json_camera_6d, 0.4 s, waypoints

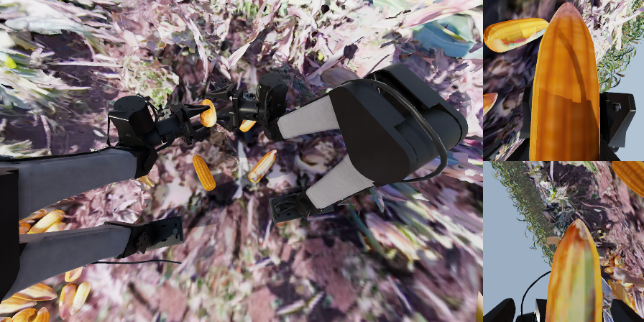R -87 -168 487, -97 -16 19, 3 69 72, 78. L -103 -133 465, 79 -43 43, -3 -74 -68, 49. Camera 715, 7 -26 -96
{"right": {"position": [-0.087, -0.168, 0.487], "rotation": [0.248, -0.707, 0.663, 0.028, 0.689, 0.724], "gripper": 0.078}, "left": {"position": [-0.103, -0.133, 0.465], "rotation": [-0.608, -0.523, 0.597, -0.032, -0.735, -0.677], "gripper": 0.049}}

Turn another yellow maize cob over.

{"right": {"position": [-0.047, -0.149, 0.482], "rotation": [0.336, -0.707, 0.622, 0.142, 0.691, 0.708], "gripper": 0.078}, "left": {"position": [-0.109, -0.066, 0.441], "rotation": [-0.578, -0.689, 0.438, 0.235, -0.654, -0.719], "gripper": 0.034}}
